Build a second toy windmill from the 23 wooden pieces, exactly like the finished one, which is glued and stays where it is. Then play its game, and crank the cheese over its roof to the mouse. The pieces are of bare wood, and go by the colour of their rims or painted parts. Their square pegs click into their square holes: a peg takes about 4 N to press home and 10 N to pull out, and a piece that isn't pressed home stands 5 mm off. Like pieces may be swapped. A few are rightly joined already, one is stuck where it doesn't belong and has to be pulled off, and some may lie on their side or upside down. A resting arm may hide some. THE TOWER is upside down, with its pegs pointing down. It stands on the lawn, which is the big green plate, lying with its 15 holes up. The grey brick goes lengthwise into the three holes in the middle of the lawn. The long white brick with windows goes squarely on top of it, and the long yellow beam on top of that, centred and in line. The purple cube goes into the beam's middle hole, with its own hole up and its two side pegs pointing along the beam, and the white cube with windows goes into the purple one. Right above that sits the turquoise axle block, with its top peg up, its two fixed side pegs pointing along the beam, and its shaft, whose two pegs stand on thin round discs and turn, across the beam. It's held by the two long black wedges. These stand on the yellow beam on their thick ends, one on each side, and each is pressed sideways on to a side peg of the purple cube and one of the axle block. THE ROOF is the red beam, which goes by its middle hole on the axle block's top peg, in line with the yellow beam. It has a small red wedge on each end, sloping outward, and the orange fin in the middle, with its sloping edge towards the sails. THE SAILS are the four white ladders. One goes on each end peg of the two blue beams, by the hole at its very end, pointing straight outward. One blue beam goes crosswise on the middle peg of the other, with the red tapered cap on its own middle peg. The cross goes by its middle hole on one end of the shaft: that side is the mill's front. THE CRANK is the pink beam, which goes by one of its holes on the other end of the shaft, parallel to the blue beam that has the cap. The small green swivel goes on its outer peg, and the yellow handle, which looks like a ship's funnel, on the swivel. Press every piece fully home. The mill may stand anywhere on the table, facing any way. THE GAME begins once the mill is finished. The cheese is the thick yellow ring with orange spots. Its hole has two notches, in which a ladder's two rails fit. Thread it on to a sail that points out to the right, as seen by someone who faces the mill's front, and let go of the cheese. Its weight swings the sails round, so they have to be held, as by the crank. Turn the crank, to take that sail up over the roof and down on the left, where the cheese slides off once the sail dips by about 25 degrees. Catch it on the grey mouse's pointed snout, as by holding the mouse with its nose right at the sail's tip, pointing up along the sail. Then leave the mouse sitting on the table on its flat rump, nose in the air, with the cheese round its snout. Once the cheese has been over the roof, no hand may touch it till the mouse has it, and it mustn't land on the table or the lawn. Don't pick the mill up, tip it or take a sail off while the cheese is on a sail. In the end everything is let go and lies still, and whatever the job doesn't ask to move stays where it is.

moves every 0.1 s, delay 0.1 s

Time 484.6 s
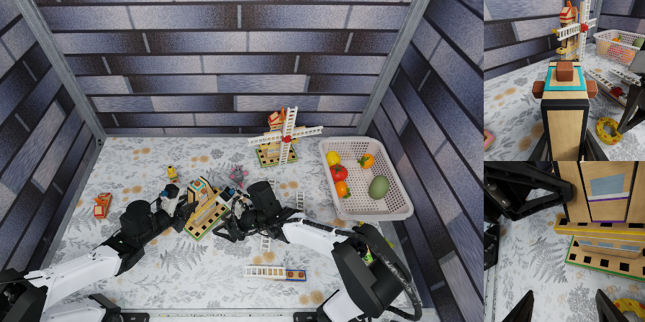C551 R483693342415551511534537587058 L464680358563524574576500435031

L499503498
L499503499
L499503499
L499502499
L499503499
L499503499
L499503499
L499503499
L499503499
L499503499
L499503499
L500502499
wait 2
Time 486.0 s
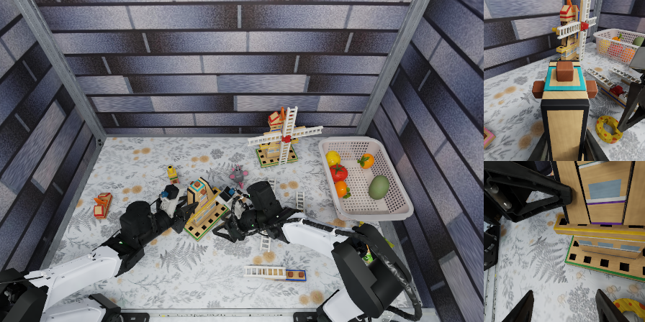C551 R483693342415551511534537587058 L464681358563525574576500435031

hold
hold
hold
L500501500
L499502500
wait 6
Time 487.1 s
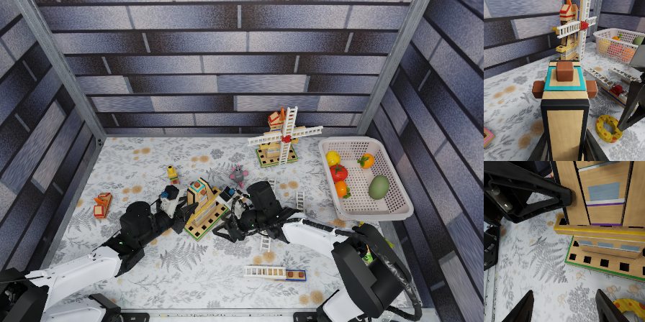C551 R483693342415551511534537587058 L464682358563525574576500435031

L500501500
L500502500499500501490
L500503500
L501504500
L501505500
L500505500498500501490
L500503500
L500503499
L500503499
L500503499
L500503499
L500503499
L500503499
L500503499
L500503499
L500503500
L500503500
L500503500
L500503500
L499503499
L499503498
L498503498
L498503497
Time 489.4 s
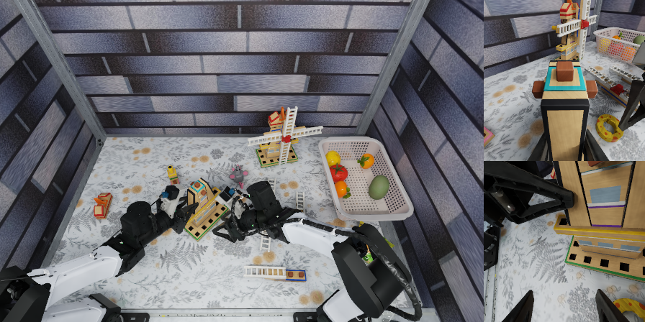C551 R483693342415551511534537587058 L464682358563525574576500435031

L498503498
L499501498
hold
L500500499
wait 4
L500502499
L500504500
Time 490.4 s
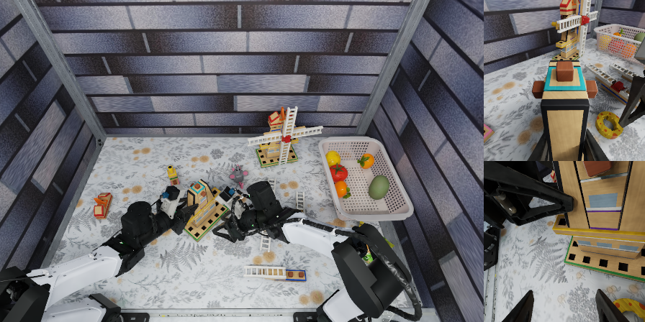C551 R483693342415551511534537587058 L464683358562527573576500435031

L498513497498500502490
L497523495493500504490
L495533492489499506490
L493544489485499509490
L491554486481499511490
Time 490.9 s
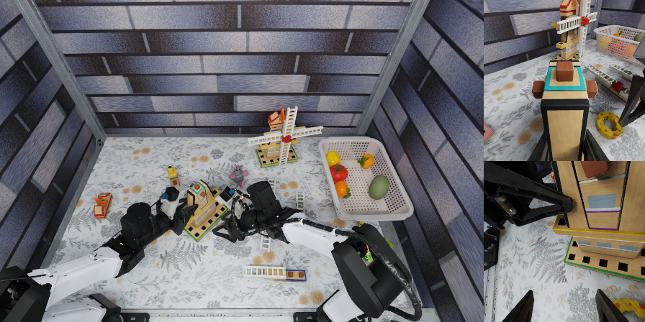C551 R483693342415551511534537587058 L463684358562526573576500435031

L488563482478499513490
L488562482478499512490
L488559483479499512490
L489557483480499511490
L489557483480499511490
L489557483480499511490
